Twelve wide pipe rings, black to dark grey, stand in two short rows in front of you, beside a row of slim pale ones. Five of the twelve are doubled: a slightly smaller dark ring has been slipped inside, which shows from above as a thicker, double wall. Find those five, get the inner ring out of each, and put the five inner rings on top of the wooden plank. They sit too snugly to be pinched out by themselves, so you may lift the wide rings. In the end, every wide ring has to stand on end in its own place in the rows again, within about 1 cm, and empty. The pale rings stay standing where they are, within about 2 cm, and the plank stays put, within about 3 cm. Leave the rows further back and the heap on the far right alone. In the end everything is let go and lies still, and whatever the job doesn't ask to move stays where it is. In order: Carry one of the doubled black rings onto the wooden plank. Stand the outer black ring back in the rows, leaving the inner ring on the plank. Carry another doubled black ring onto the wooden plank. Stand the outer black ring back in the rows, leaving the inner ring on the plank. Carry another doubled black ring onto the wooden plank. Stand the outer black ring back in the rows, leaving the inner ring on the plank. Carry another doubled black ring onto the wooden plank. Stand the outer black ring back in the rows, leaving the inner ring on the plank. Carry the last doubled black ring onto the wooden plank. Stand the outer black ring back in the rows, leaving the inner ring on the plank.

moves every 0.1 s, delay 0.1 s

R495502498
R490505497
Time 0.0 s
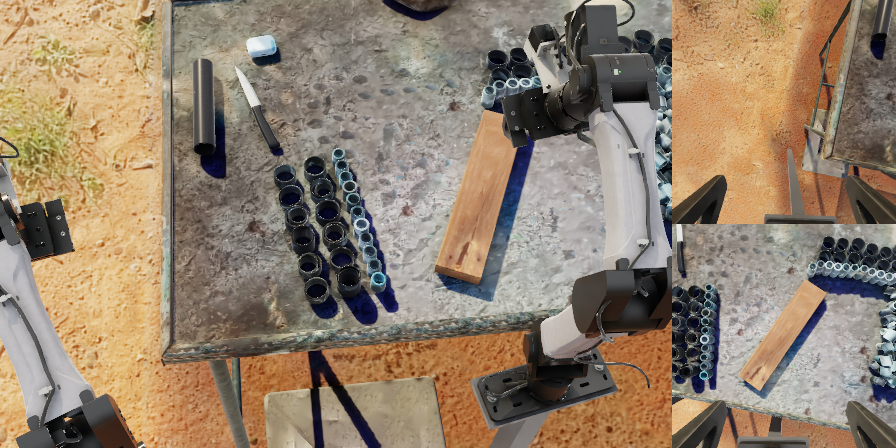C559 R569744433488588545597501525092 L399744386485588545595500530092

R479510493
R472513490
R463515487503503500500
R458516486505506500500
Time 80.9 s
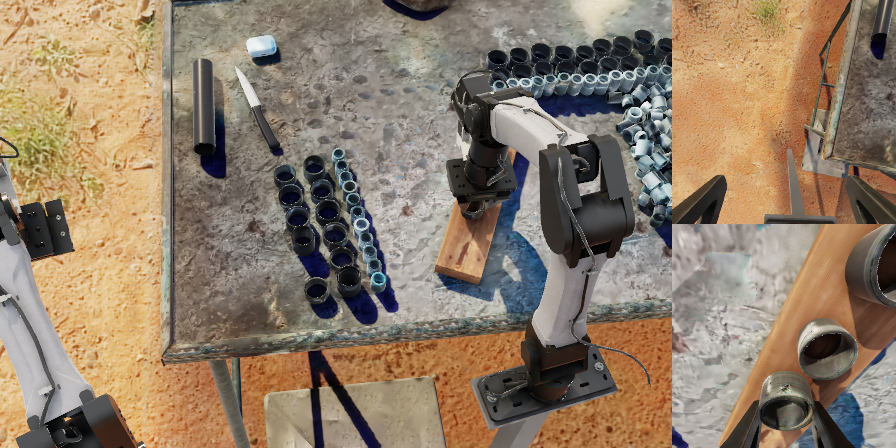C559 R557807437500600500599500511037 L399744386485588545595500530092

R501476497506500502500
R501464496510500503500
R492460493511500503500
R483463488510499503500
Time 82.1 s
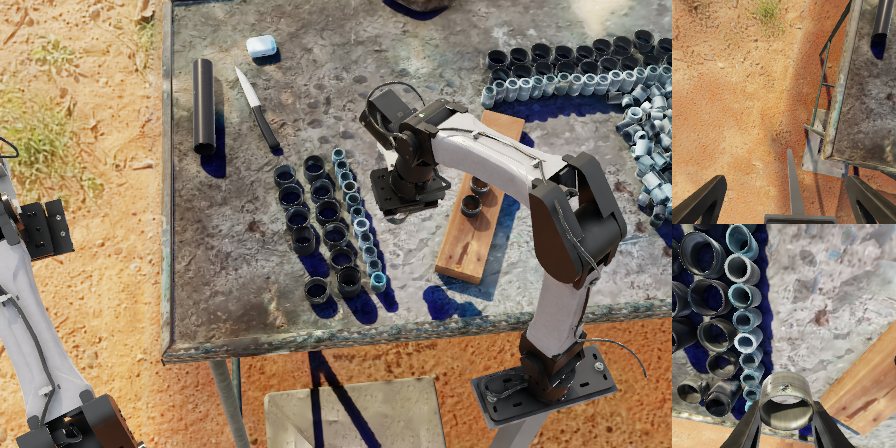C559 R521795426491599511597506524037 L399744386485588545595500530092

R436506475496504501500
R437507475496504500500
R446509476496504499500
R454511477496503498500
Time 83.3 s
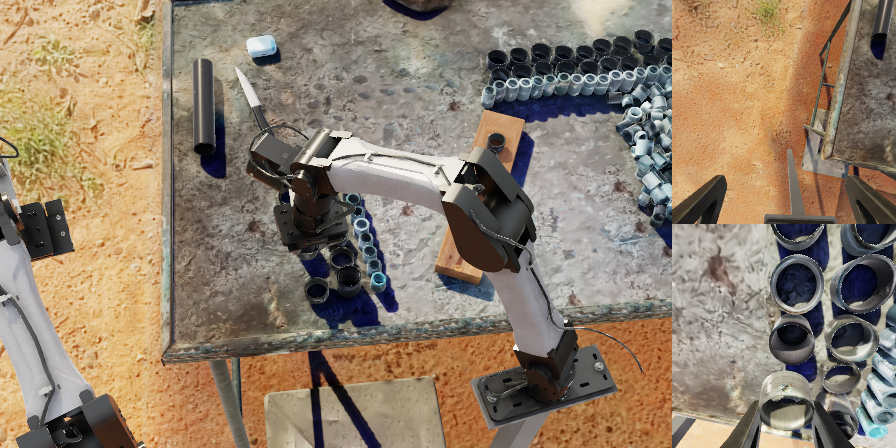C559 R488802416492600505597506525037 L399744386485588545595500530092

R501501494
R501502495
R500502496
R500501498
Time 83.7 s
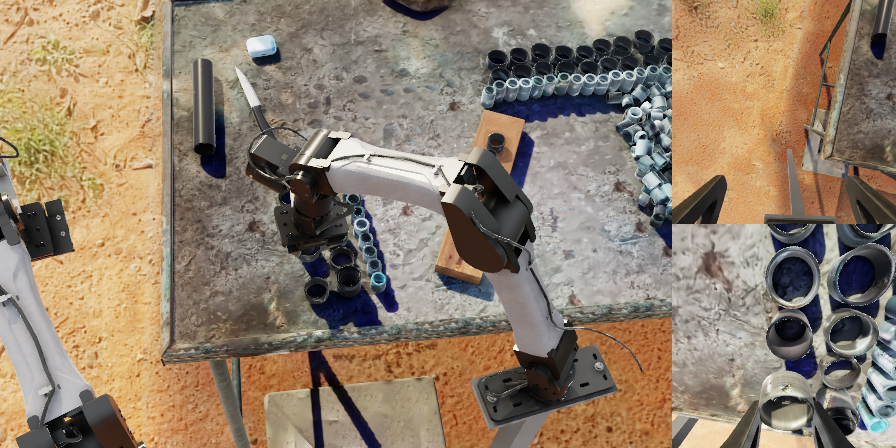C559 R488802415494600504597505523037 L399744386485588545595500530092

hold
hold
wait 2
R500505499499499500506
R501511498499499499500
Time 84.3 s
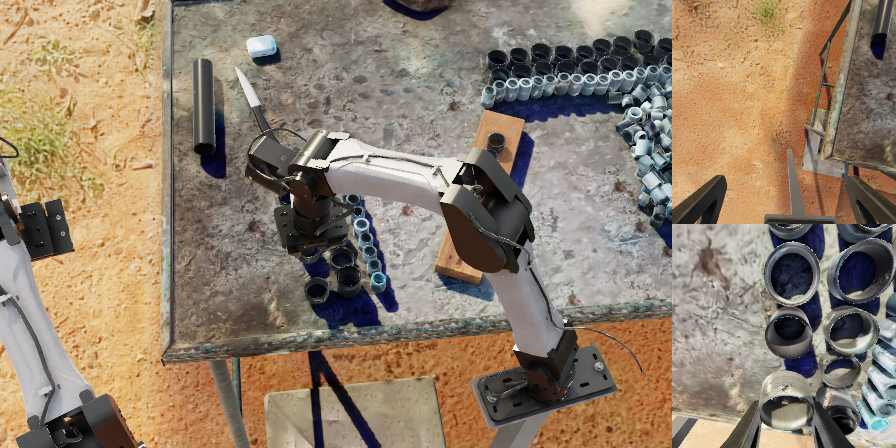C559 R488802414494600504597505523037 L399744386485588545595500530092

R501518498498499497500
R501525498497499496500
R501527498497499496500
R500524498498499496500
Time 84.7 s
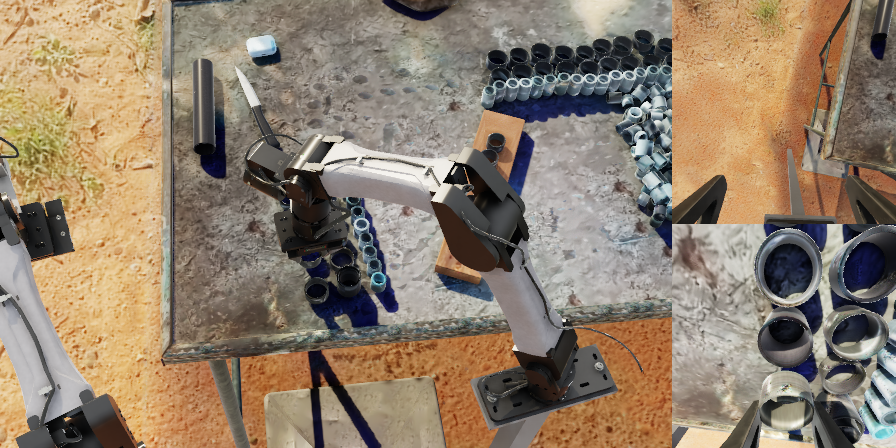C559 R489807414498600501597501523037 L399744386485588545595500530092

R499517499
R498513500
R497508501
R498506501
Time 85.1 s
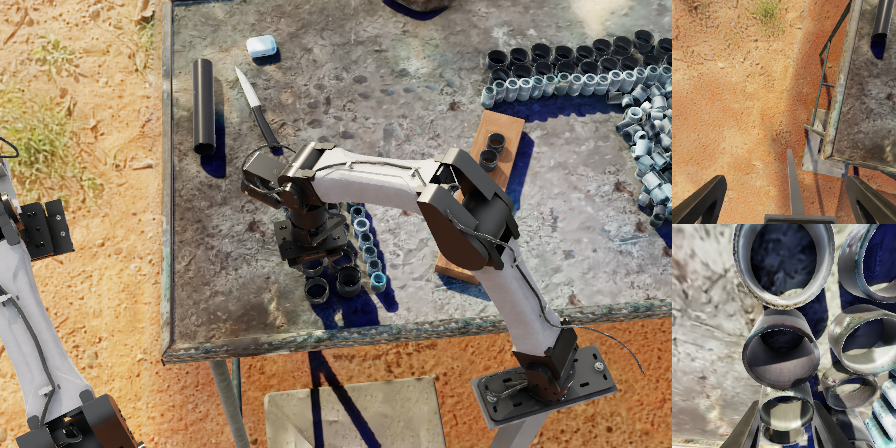C559 R489812413502600499597498523037 L399744386485588545595500530092

R499506501
R499506500
R499506500
R500506500
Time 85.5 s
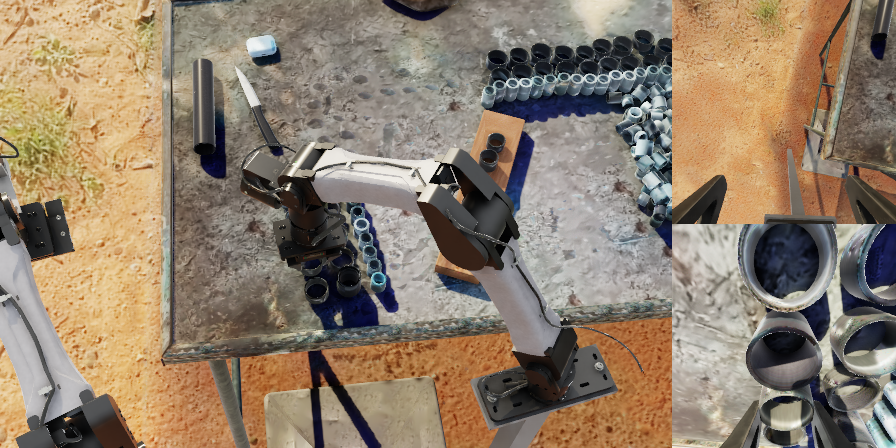C559 R489812414501600500597499523037 L399744386485588545595500530092

R501506500
R501504500
hold
hold
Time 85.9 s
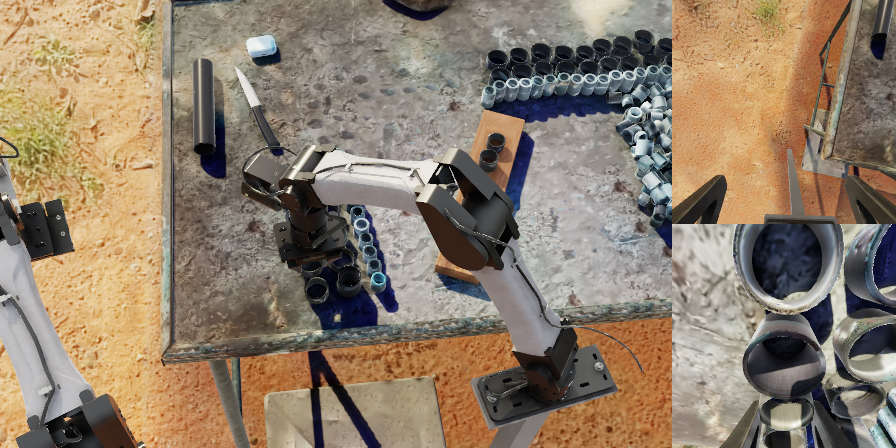C559 R489813414501600500597499523037 L399744386485588545595500530092

hold
hold
hold
R501500500499500499514
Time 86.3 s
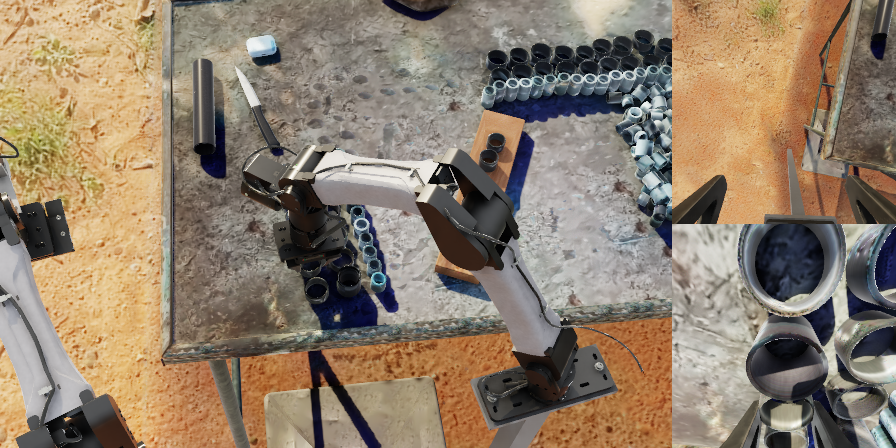C559 R488813414500600500597500523037 L399744386485588545595500530092

R501500500499500499512
R501500499499500499507
hold
hold
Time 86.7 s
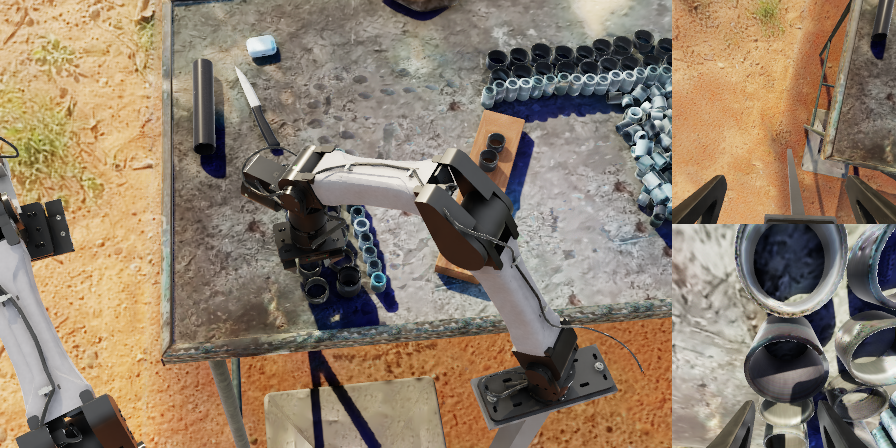C559 R489813414501600500597499523049 L399744386485588545595500530092

hold
R500493500500500501500
R498487501501500503500
R496475502503500506500
R494464503505500509500
R503454497506500511500
R512445491507500513500
R524452483506500511495
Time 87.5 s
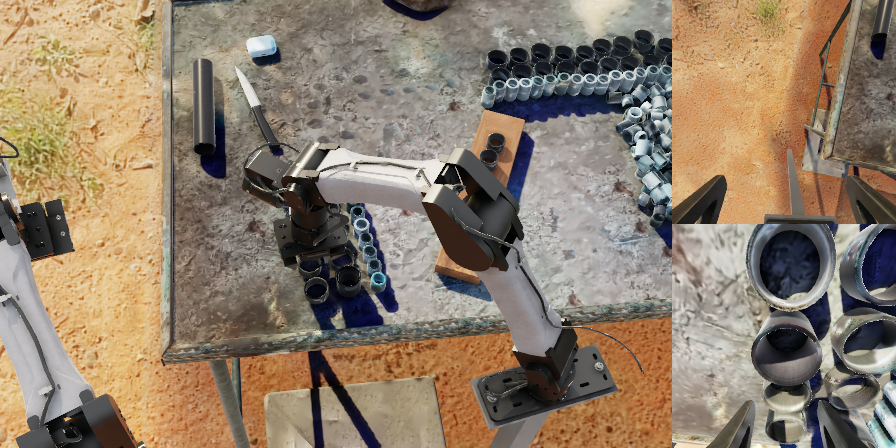C559 R489809413497600502597502523049 L399744386485588545595500530092

R529464479504500509495
R521485484502500504492
R511500490501500502492
R501501496501500502492
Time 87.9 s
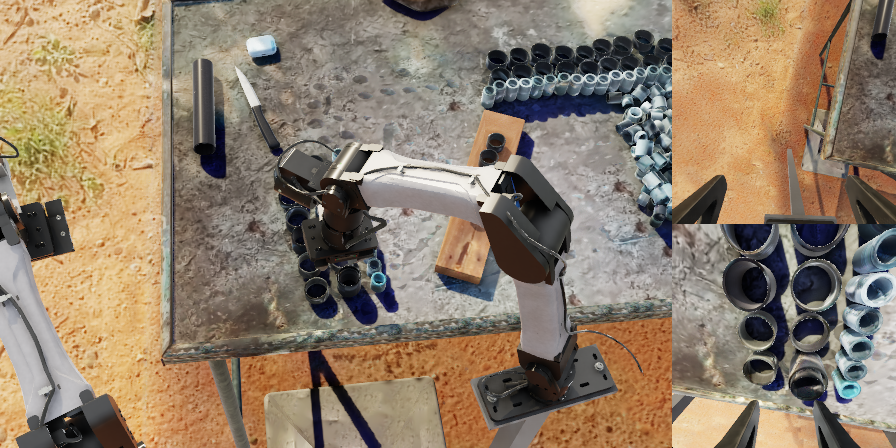C559 R499800407494600504597505524040 L399744386485588545595500530092

R498499498501501503492
R496495501502501504492
R496495501502501504492
R495495501502501504492
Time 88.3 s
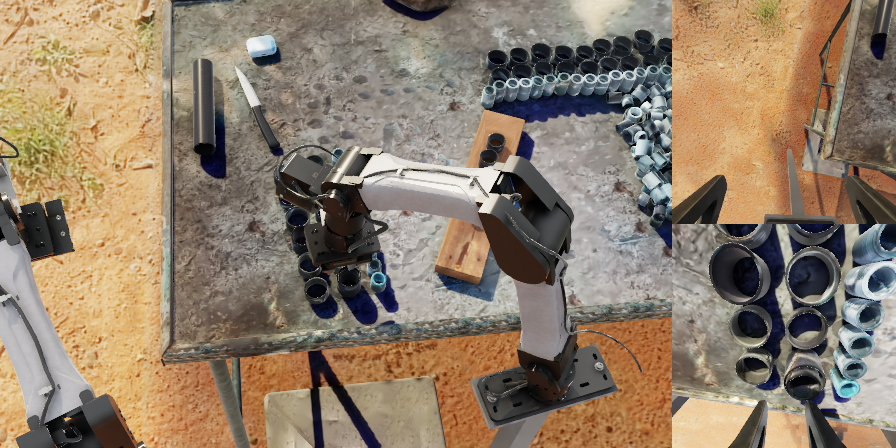C559 R500801406496600503597504524028 L399744386485588545595500530092

R496495501502501504494
R496495501502501504500
R497495500502501504500
R497494501501501503500
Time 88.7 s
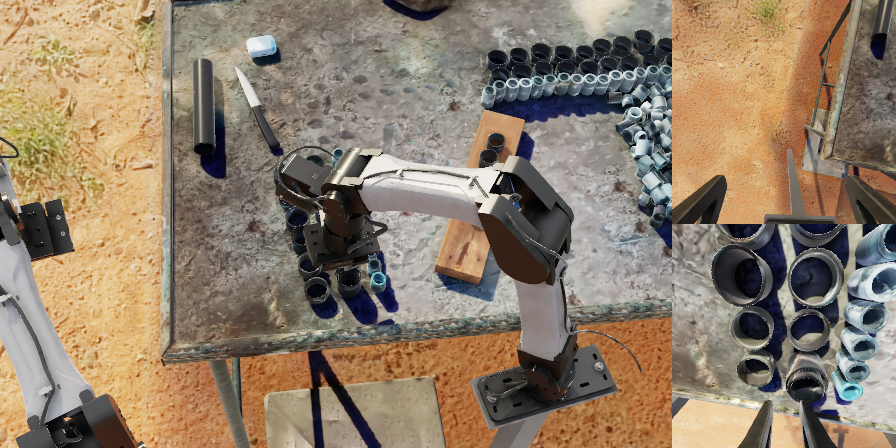C559 R499802406495600503597505524022 L399744386485588545595500530092

R498494501
R499496501
R499498500
R499498500
